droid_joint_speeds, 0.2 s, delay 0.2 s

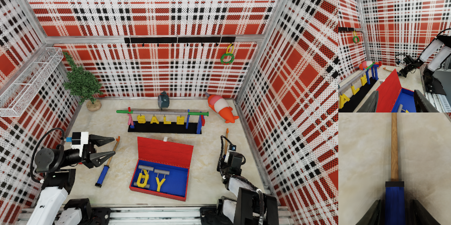R joints -16 67 9 12 0 0, 256 -376 15, 68 -19 -71, -27 -96 -1, 44. L joints 3 39 27 34 78 -21, 175 150 338, 25 -97 8, -97 -25 -2, 52. Camera -124 -61 882, 65 -1 -76, -1 -100 0

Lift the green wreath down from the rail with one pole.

[-0.01, 0.00, -0.01, 0.01, -0.01, -0.01, 0.49, 0.00, 0.00, 0.00, 0.00, 0.00, 0.00, 0.41]
